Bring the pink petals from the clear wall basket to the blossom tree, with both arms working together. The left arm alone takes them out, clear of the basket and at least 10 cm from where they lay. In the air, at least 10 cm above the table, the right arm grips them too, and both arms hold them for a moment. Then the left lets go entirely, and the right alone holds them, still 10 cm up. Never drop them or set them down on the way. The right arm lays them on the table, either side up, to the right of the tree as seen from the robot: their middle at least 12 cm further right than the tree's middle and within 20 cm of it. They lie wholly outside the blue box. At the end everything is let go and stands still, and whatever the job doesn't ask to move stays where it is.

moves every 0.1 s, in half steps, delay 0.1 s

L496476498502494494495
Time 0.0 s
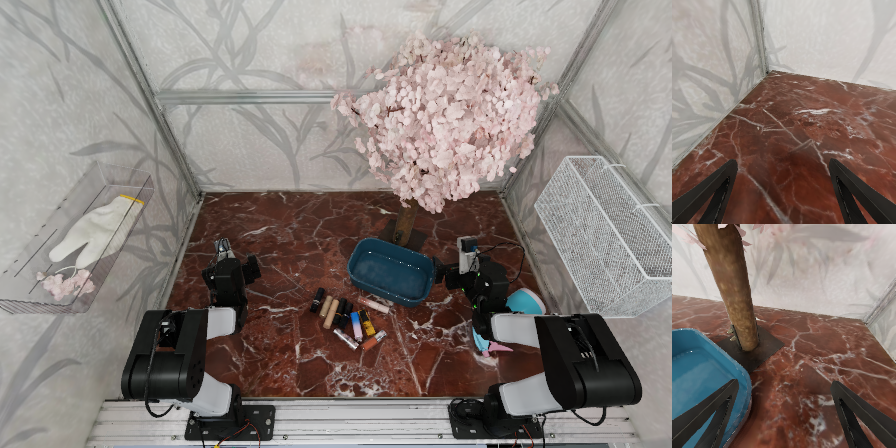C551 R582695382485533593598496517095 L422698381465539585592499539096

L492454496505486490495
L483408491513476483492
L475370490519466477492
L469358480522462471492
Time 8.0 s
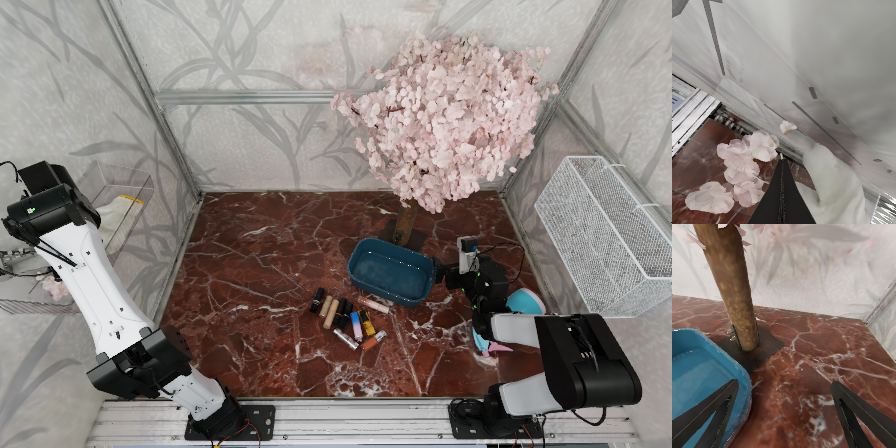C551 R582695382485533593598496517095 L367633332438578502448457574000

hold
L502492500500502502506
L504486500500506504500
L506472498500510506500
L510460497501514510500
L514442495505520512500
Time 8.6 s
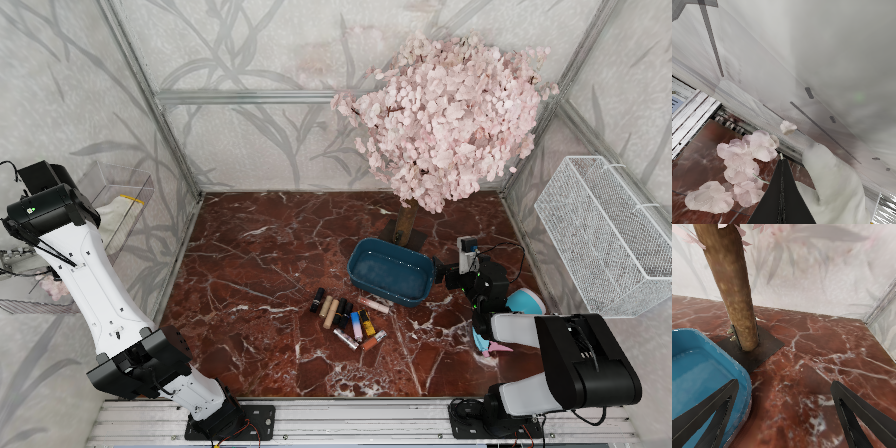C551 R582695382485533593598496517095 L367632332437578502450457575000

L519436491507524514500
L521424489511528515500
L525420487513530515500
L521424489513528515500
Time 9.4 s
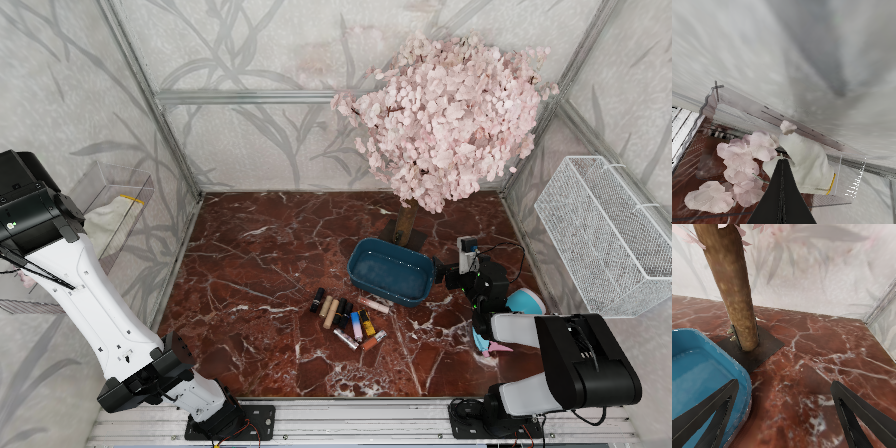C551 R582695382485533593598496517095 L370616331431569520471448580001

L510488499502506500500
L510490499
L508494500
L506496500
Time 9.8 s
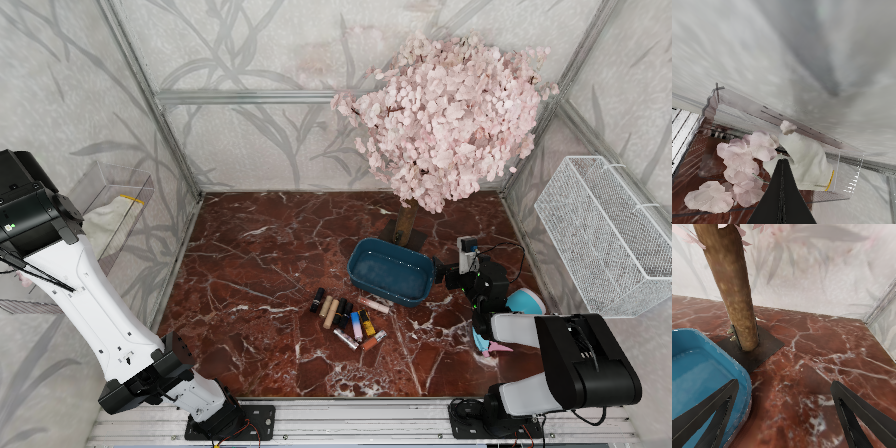C551 R582695382485533593598496517095 L370615331430569521472447580001

L506496500
L506496500
L506496502
L506496502
L506496502
L506496502
L506496502
L506496502
L504496500
L504496500
L504496500
L504494500
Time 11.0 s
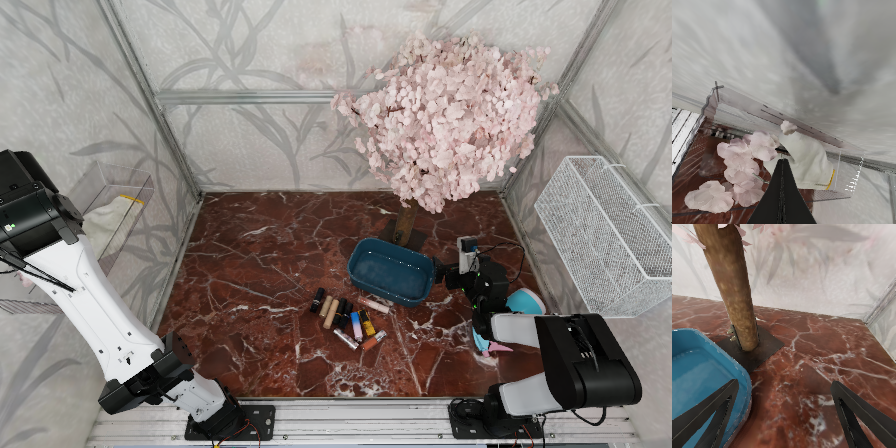C551 R582695382485533593598496517095 L371615331431569521473448581001

L504494500
L504494500
L504496500
L504498500
hold
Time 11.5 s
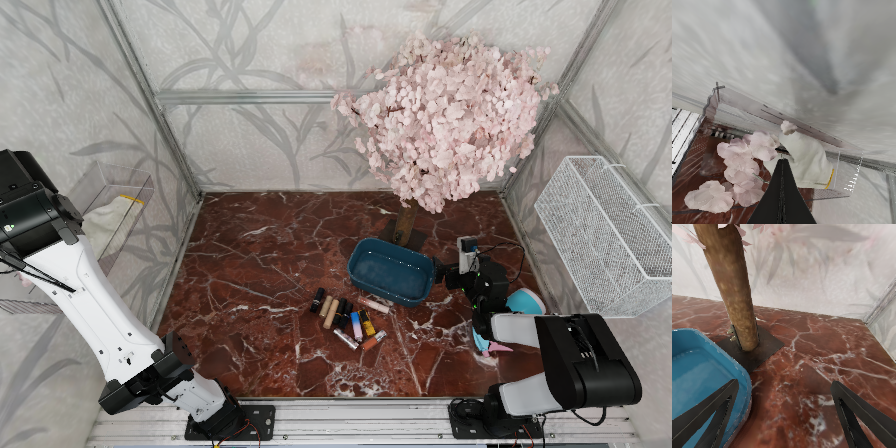C551 R582695382485533593598496517095 L371615331431569522473447581001

hold
R490494495498496506500 L517496509502510502500
R482490493495492514500 L531492516504518504500
R465478484492484526500 L557488525507530508500
R451464479492478534500 L576476535513540515500
R459462483494482530500 L563470526515534515500
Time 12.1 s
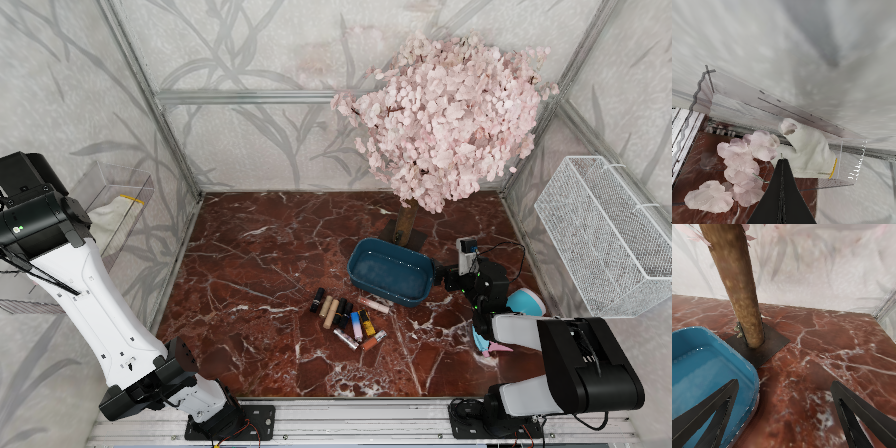C551 R579696380480536591598503521095 L376617333434570527480449584001

R453464481490480533500 L560468528517536517500
R447468475486478537500 L562474536517540517500
R438464466481474541500 L577486547515548517500
R434460464479472545500 L581480547519550519500
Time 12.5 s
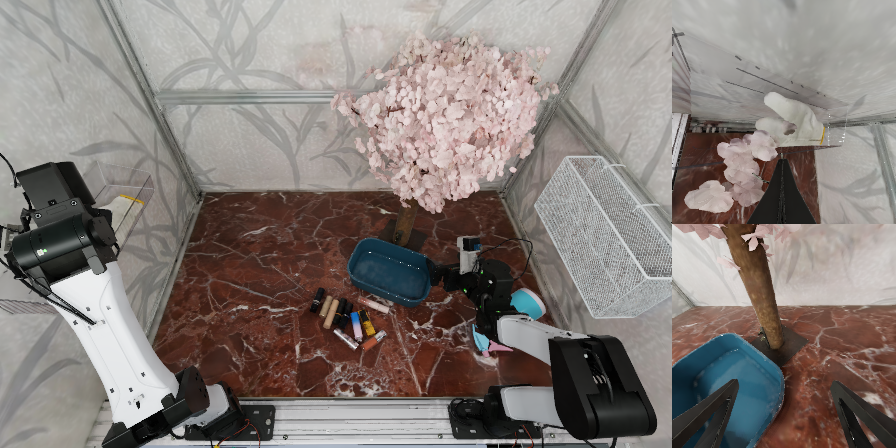C551 R573692377466536587594520528095 L388615336437564543500444583001

R430462460475470545500 L582478543521550519500
R429466456473470544500 L580478541523550519500
R429468454471470542500 L580480539523550519500
R431466452469470542500 L582482539525552520500
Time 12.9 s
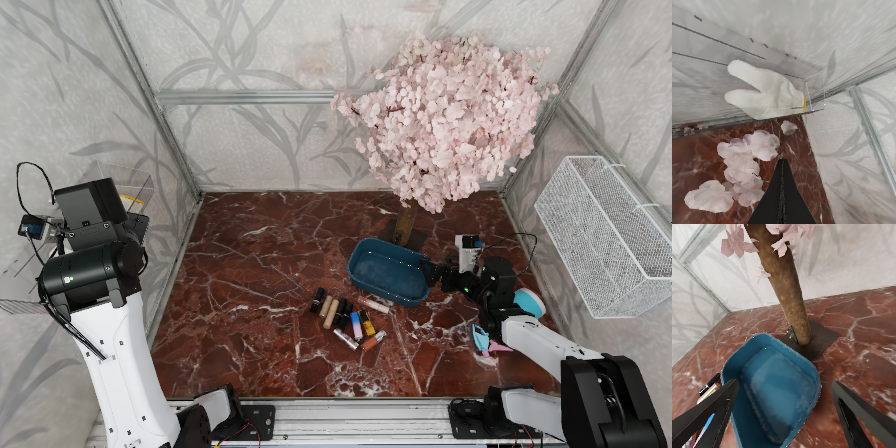C551 R563688372449536578583542536095 L402616342447557562526441577001

R433462452467472542500 L584484539525552520500
R435460450467472540500 L586484537527552520500
R435460448466472540500 L588484537529552518500
R437460448464472538500 L588484533529550518500
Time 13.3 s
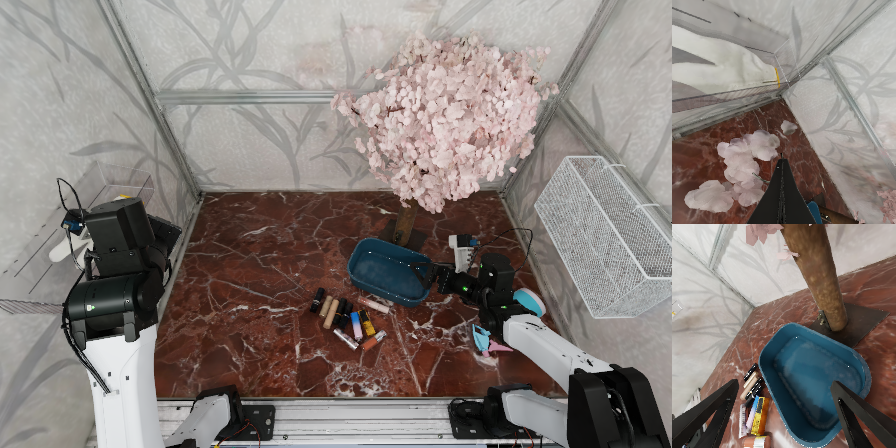C551 R553685366433536565569563537095 L415619346462549578550439562001

R439460448464472536500 L588484531531550518500
R439458448462472536500 L590484528531550516500
R441456446462472534500 L593486524533550516500
R443454448460472532500 L595484520533550514500
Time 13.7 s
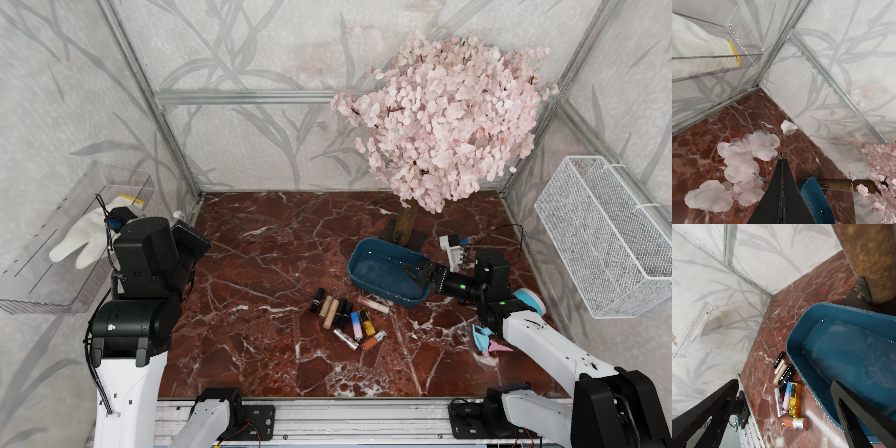C551 R543681358418533547550581529095 L431623349483539590570440539001

R460462462473480522500 L567476514529536510500
R460464464471480522500 L565474512529536510500
R458466461467478522500 L575482511531538510500
R464468468473482518500 L566486506528532508500
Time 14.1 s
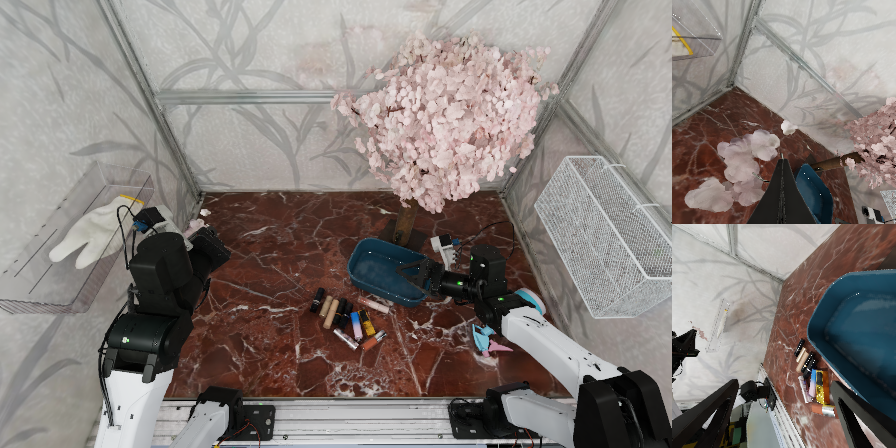C551 R538678353412530536540589521095 L440624350497531595578441522001

R462466468471480516500 L570486500530534508500
R460468466467480518500 L572482498532536508500
R466470472471482514500 L564482496528532506500
R464470470469482514500 L570486494530534506500
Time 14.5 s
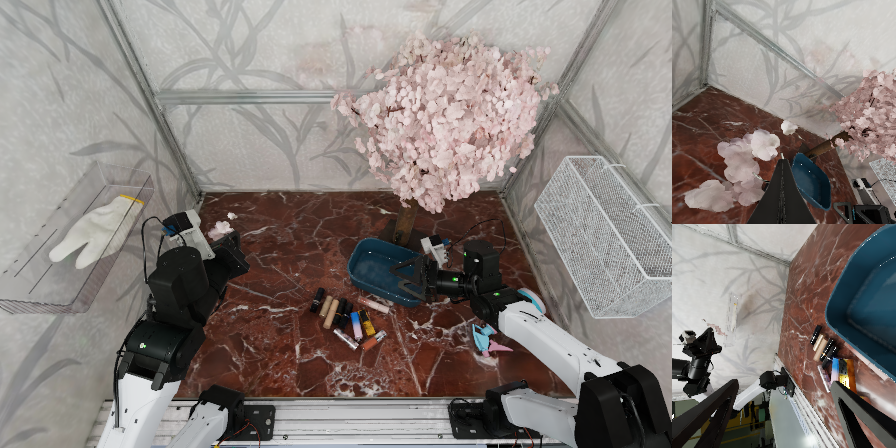C551 R532674348407527524531595511095 L451628350512525596583445504001

R462466470465480514500 L575486491534538506500
R466470474471482512500 L567488488530534504500
R464468474469480512500 L569488484532534504500
R460466473465480512500 L575484479536536502500
